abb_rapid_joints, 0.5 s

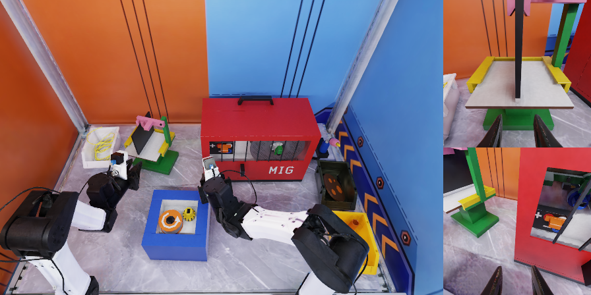R joints 49 93 46 26 30 8, 358 -24 165, 90 27 -33, 31 -95 5, 32. L joints -3 102 28 68 13 2, 432 242 133, 95 -27 -12, -27 -96 0, 35. Camera -127 -58 873, 65 -1 -76, -1 -100 0
T_ROB_R: MoveAbsJ [49.0,93.0,45.6,25.8,30.0,8.2], vmax, fine, tool0;
T_ROB_R: g_MoveTo 32.5;
T_ROB_L: MoveAbsJ [-3.3,102.2,27.9,67.8,12.6,1.8], vmax, fine, tool0;
T_ROB_L: g_MoveTo 35.1;

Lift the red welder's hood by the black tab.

T_ROB_R: MoveAbsJ [46.5,90.5,33.1,43.6,39.6,9.8], vmax, fine, tool0;
T_ROB_R: g_MoveTo 32.0;
T_ROB_L: g_MoveTo 36.3;
